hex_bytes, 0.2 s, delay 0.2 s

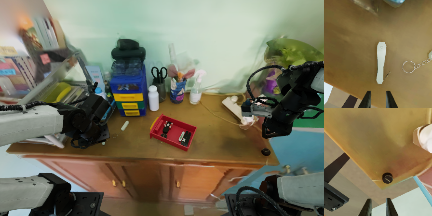R 369 432 281, 0 100 -1, 63 1 78, 19. L -263 500 307, -14 93 33, 93 1 36, 19. Camera 555, -1 72 69, 100 1 0

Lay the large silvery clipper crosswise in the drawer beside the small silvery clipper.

800800800800800800CDA7FF7FE7F88057F87FFCB8
